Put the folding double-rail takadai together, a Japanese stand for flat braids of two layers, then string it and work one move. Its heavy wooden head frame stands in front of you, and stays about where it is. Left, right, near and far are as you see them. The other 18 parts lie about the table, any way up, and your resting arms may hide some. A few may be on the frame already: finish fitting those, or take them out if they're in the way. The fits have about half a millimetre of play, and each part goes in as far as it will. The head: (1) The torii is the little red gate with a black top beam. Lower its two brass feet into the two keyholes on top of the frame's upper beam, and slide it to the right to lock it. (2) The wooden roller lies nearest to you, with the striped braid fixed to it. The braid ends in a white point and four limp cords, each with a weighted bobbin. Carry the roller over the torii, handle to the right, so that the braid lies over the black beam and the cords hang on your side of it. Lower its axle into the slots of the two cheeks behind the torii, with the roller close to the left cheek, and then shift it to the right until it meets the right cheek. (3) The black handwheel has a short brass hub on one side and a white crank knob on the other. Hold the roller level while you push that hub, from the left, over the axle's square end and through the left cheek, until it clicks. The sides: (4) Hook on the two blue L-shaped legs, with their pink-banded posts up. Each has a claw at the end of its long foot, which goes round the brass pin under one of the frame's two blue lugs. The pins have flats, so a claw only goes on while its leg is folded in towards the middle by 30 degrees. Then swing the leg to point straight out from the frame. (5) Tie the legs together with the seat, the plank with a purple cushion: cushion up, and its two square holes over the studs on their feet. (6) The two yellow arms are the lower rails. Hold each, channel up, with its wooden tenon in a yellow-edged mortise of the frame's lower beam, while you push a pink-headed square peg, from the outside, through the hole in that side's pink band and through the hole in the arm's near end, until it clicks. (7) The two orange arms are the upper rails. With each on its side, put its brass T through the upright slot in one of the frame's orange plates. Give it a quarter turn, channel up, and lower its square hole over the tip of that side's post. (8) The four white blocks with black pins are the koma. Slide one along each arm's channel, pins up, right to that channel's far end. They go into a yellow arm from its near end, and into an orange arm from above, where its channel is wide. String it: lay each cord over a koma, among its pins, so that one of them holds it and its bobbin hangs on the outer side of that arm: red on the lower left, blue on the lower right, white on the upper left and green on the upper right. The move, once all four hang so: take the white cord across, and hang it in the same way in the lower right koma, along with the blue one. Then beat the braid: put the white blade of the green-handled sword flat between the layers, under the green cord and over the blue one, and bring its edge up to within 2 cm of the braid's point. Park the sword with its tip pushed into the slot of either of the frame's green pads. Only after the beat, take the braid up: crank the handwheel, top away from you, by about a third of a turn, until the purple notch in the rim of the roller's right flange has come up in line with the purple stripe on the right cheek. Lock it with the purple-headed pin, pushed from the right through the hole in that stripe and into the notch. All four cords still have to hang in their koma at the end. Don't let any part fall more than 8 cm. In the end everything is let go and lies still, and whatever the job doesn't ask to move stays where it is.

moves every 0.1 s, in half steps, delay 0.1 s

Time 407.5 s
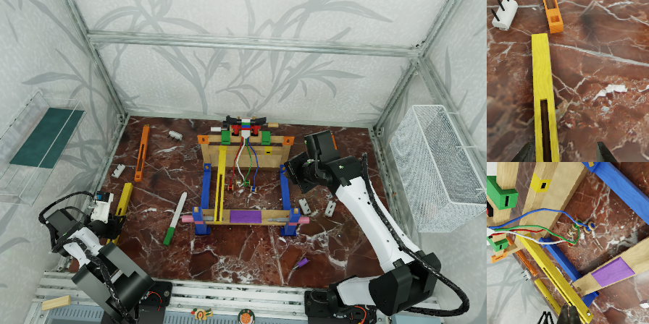C555 R537683369458578546540561432000 L395726352513569571599495487048

R518520425479468538500 L456524493494478509500
R514526421479468538500 L459522493493480510500
R517530418478468540500 L465522493493482510500
R510534414478468543500 L469520492493484510500
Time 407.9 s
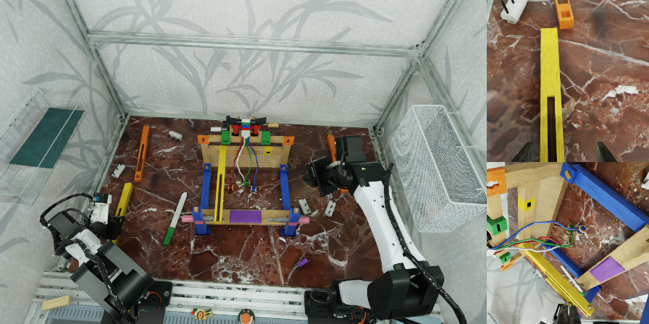C555 R548687366450576542528560425000 L393728352509568573600496492048

R504532414480468543500 L470518490493486510500
R502540412479470544500 L472514492493488510500
R495544414480470545500 L472514492492488509500
R491548418480472548500 L473514490492488509500
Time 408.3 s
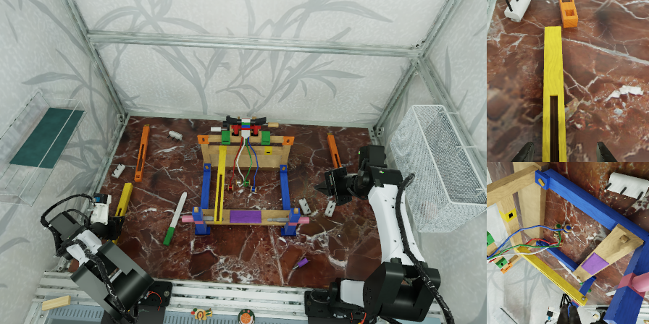C555 R557693361443573537519556419000 L393728352508568573600496493048

R486554421482476550500 L473514490492488509500
R481552422485478552500 L473514490492490509500
R473538431490480550500 L475514492492490509500
R467534436493484550500 L475514492492490509500
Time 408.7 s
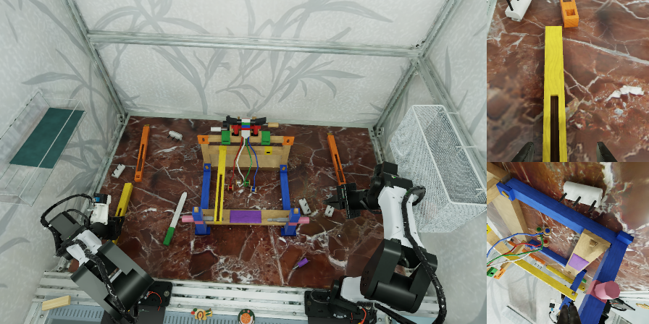C555 R566707353434570528510545411000 L393728352508568573600496493048

R462528442496486550500 L475514492492490509500
R457514452500486545500 L473514490492490509500
R453510456502490544500 L473514490493490510500
R448504462503492542500 L477512492494490509500
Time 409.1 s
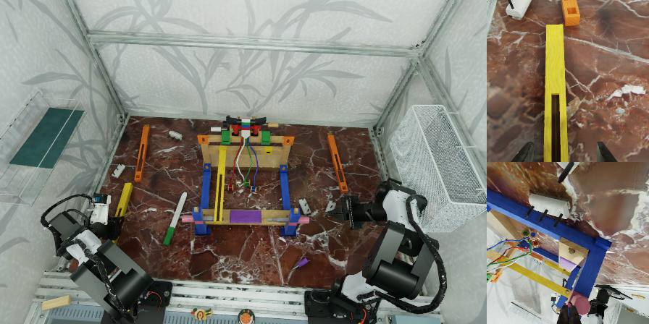C555 R568715349428565524506541409000 L392729352507569572600496494048

R448502462502494541500 L479510493496492507500
R440492472504494538500 L480510492494492506500
R435478480509492534500 L480508492494492506500
R432470483510492532500 L482508493494492506500
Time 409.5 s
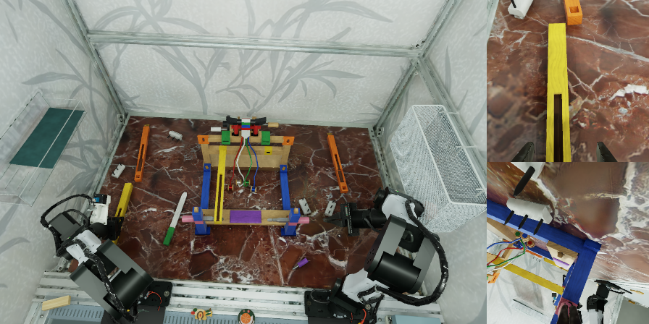C555 R566720347425562523503539408000 L392729352507569572600497494048

R431466485509494531500 L482508493494492506500
R436464482507494530500 L482508493494492506500
R438464480507494530500 L482508493494492506500
R436464479507494530500 L482508493494492506500
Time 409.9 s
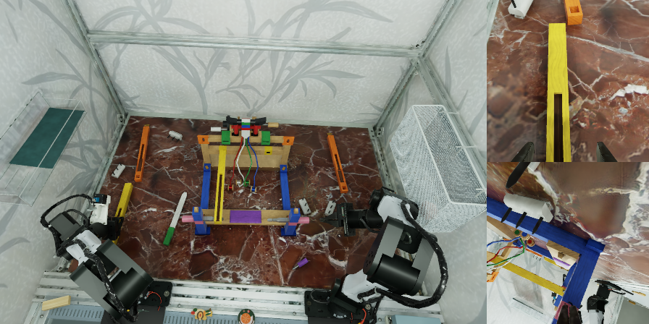C555 R564720347425561524503540408000 L391729352506569572600497495048

R436466476507494530500 L484508493494494506500
R439464476507492530500 L489506494496496504500
R443464478506492528500 L493504496
R446466478504492530500 L496502499
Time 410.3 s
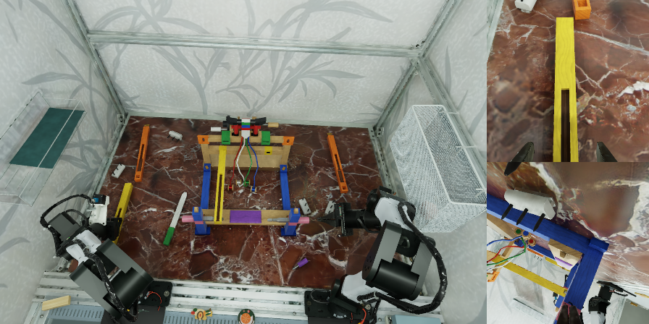C555 R562720348425561525503540409000 L390730351503571571600499497048

R446466475504492530500
R449468472504490530500
R449466472504490530500
R449466472504490530500
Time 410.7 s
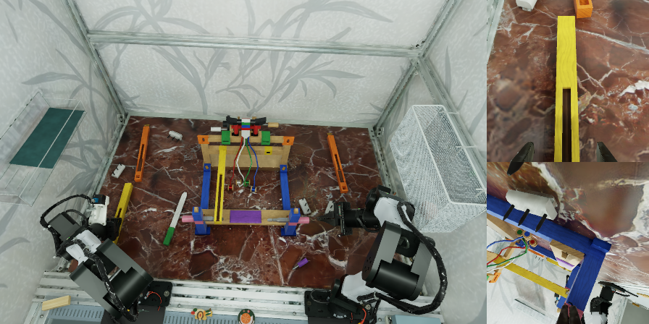C555 R562720348425561525502540408000 L389730351503571570600499497048

R449468472504490530500
R449466472504490530500
R449466472504490530500
R449468472504490530500
R449466472506490528500
R449466472506490528500
R449468472506490528500
R448468471504488530500
R448468471504488530500
R448468471504488530500
R448468471504490530500
R448468471504490530500
R448468471504488530500
R448468471504488530500
R448468471504488530500
R448468471504490530500
R449468472504490530500
R449468472504490530500
R449468472504488530500
R448468471504488530500
R448468471504488530500
R449468469504490530500
R449466469504490530500
R449466469504490530500
R449466469504490530500
R449466469504488530500
R449466469504490530500
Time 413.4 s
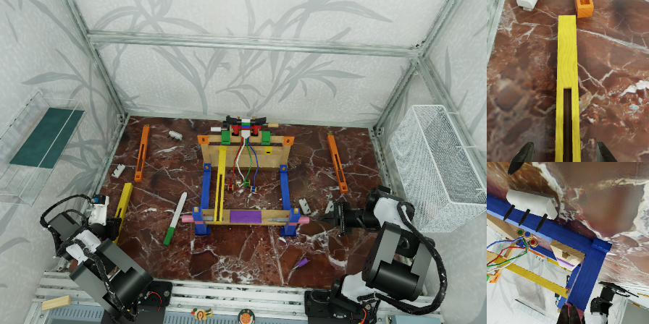C555 R561719348425561525502540408000 L389730351503571570600499497048

R453468473506490528500
R457468478506492525500
R459468479506490525500
R460470478506490525500
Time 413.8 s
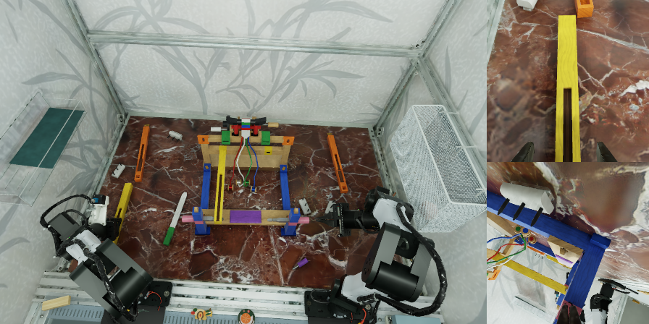C555 R561719347424560525502540408000 L389730351503571570600499497048

R460470478506492525500
R460470478506492525500
R460470478506492525500
R462470479504492524500
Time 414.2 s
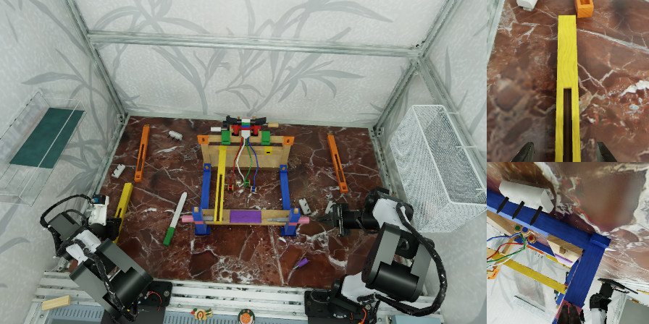C555 R560719347423559525502540408000 L389730351503571570600499497048

R462470479504492524500
R462470479504492524500
R462470479504492524500
R462470479504492524500
R465470482506494523500
R473474487506496520500
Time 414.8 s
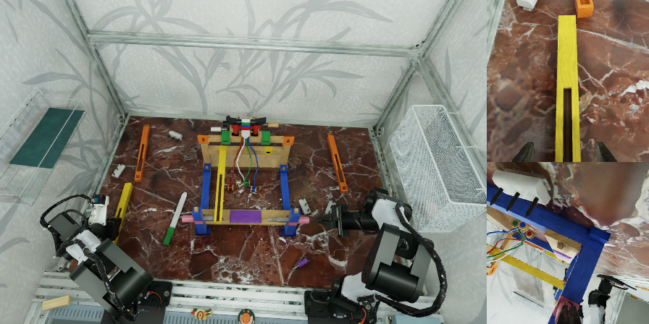C555 R558718345421556523503541409000 L389730351503571570600499497048

R483480494504498516500
R487484499504498513500
R489486500503500511500
R489486500500500511500
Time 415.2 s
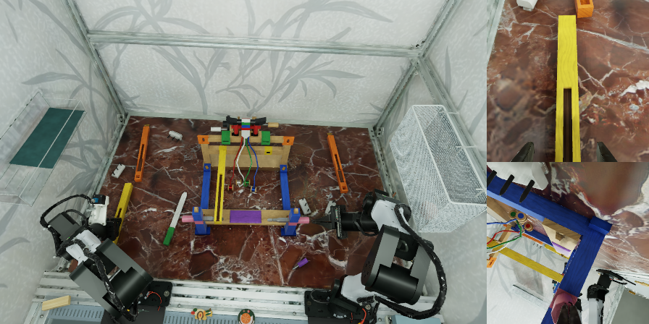C555 R557717344419554523503542409000 L389730351502571570600499497048

R490486499500500511500
R490486499500500511500
R490488501501500510500
R490488501501500510500
R492488503501500510500
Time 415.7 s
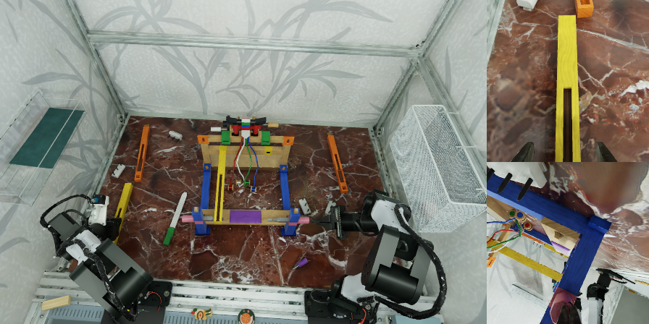C555 R557717344419554522503542409000 L389730351502571570600499497048

R492488503501500510500 L500506506
R492488503501502510500 L501510510
R492488503501502510500 L501516516
R492488503501500510500 L504518516
R492488503501502510500 L506522517501498499500
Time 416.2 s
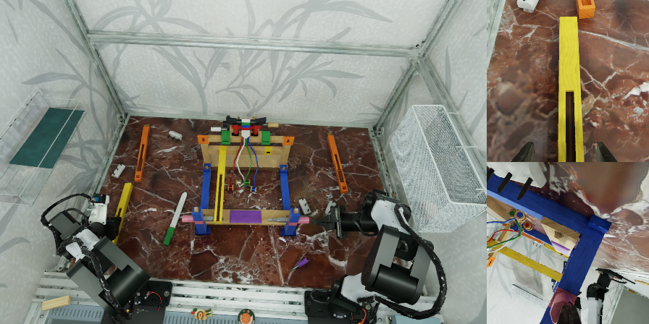C555 R557717344419554522503542409000 L389731353502571571600500496048

R492488503501502510500 L506522514
R492488503501500510500 L504522516
R492488503501502510500 L504520516
R492488503501500510500 L504522516
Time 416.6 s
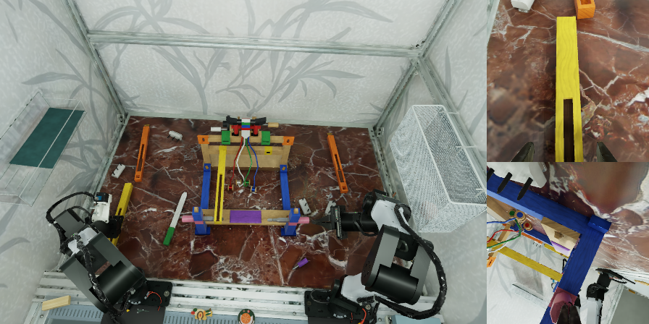C555 R557717344419554522503542409000 L389734356503571571600500496048

R492488503501500510500 L504522516
R492488503501500510500 L501522516
R492488503501502510500 L501520516
R492488503501502510500 L503518514
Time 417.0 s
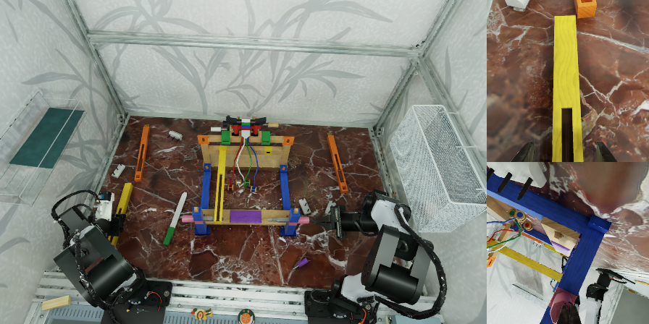C555 R556717344419554523503542409000 L389737358503571571600500496048

R493488501501500510500 L503518514
R493490501500500508500 L503516511
R494492500501500507500 L503516511
R496492501501500507500 L504516510
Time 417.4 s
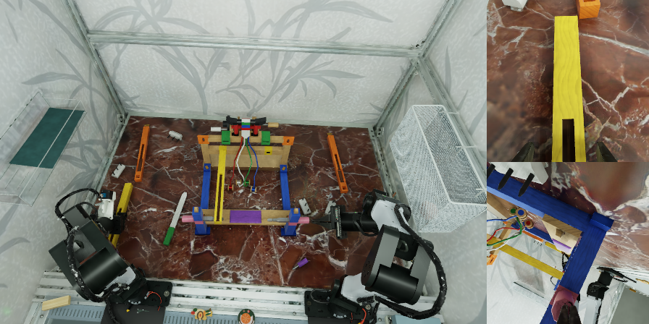C555 R556716344418553523502542409000 L389738360502571571600500496048

R494492503501500507500 L506516508
R494492503501502507500 L504512504
R494492503499502507500 L504508501
R496492501499502507500 L504506499
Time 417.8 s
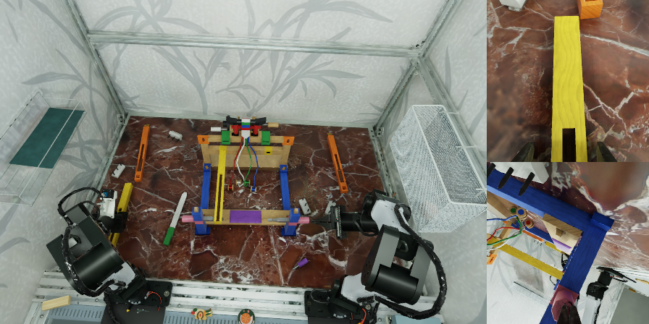C555 R556716344418553523502543410000 L389740362502570571600501497048

R496492501500502506500 L506508497
R496492501500502506500 L507508496
R496492501500502506500 L507508496
R496492501499502507500 L508508494
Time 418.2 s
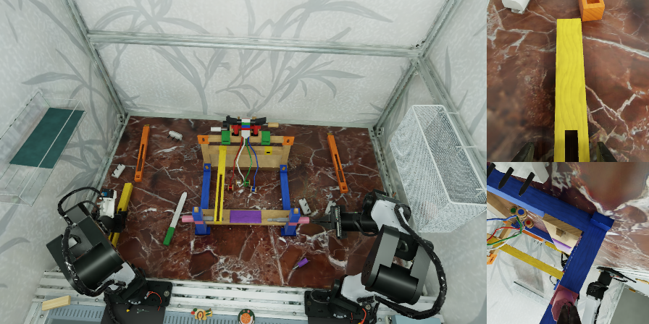C555 R556716344418553523502543410000 L389739362502570571600501497048

R496492501500502506500 L508508494
R496494501500502506500 L507508496
R496494501 L507508496
R496494501 L507508496
R496494501 L510508496
R496494501 L507508496
R496494501 L507508496
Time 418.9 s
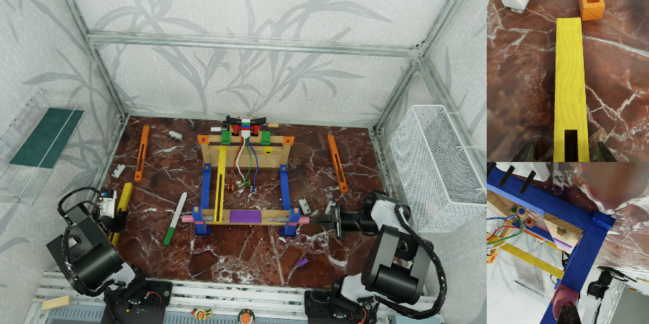C555 R556716344418552523502543410000 L389740362502570571600500497048

R497496500 L506506497
L506506497
L506506497
L506506497
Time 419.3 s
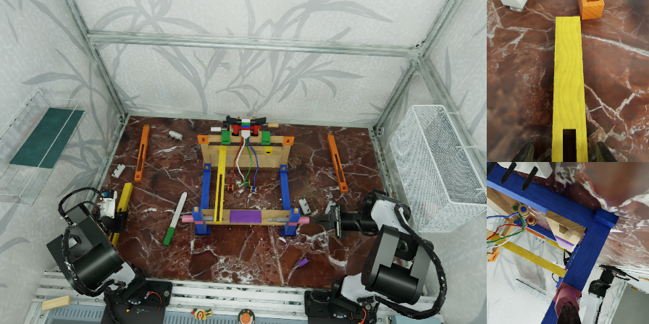C555 R556715345417551524501543410000 L389740362502570571600501497048

L506506497
L506504497
L504504499
L504502499
L504502499
L504504499
L504504499
L504504499500498497460
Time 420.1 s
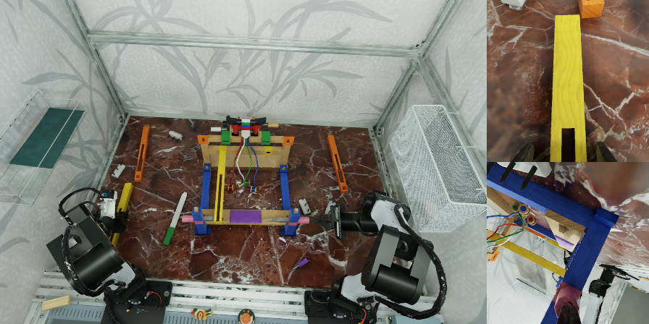C555 R555715344417551523501543410000 L389740362502570571600500497048

L504502499500498497460
L504504499500498497471
L504504499500500497477
L504504499500500497476
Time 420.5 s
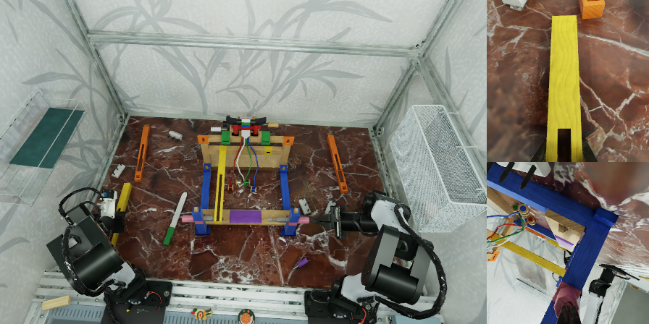C555 R555715344417551523501543410000 L389740362501570571600500498025

L504504499500500497476
L507470499
L507438499
L533404498
L552380504503502500490
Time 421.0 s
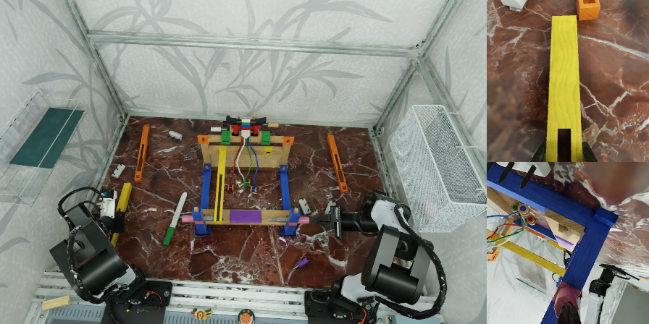C555 R555715344417551523501543410000 L390733362501570572600501498025

L585384500
L600400493496498490490
L602410491494494489490
L596412494494488492490
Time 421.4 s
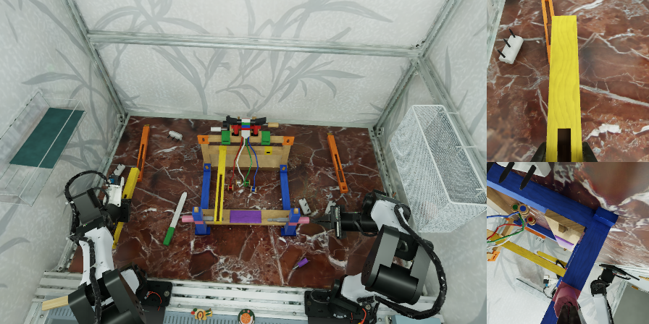C555 R555715344417551523501543410000 L407714364505566575599503490025

L592410498496484493490
L589406504499480496490
L585408505503476497490
L583408507504474499490
